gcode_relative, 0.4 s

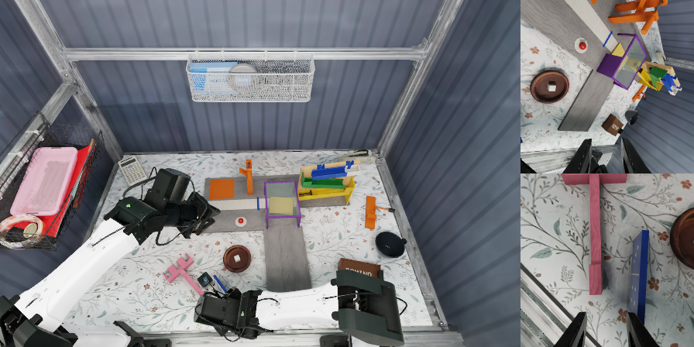R 104 68 70, 38 36 -85, 69 -73 -1, 35. L 285 81 258, 40 -52 -75, 51 -55 66, 25. Camera -113 -45 925, 63 0 -78, -2 -100 -1

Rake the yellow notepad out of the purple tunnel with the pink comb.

T1 G91 G1 X3.4 Y12.5 Z1.0 A0.9 B-0.3 C0.4 S34.6
T2 G91 G1 X0.0 Y0.0 Z0.0 A0.0 B0.0 C0.0 S25.5
